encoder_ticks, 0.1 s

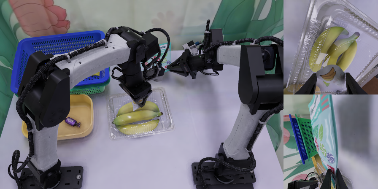R joints 0 108 62 -20 -56 30, 382 -137 85, 22 83 -52, -16 -49 -86, 8. L joints -45 115 96 -75 12 11, 233 -6 109, -19 -11 -97, -81 -55 22, 50. Camera -128 -9 768, 50 -2 -87, -3 -100 0
2052,3281,2752,1824,1413,2389,8,1533,3353,3145,1193,2189,2175,50

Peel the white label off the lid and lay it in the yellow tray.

2054,3238,2786,1752,1412,2391,0,1543,3357,3168,1158,2228,2205,40
